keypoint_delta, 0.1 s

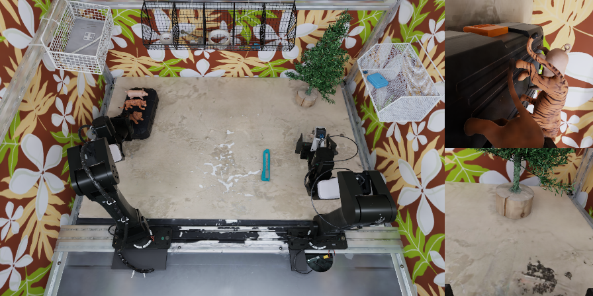R 351 868 525, 18 22 96, 98 -10 -16, 91. L -381 879 624, 7 38 92, -3 -92 39, 29. Camera 980, 0 88 48, 100 0 0

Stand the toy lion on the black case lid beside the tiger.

R500500500501500500500500500 L503505500504511495503478510
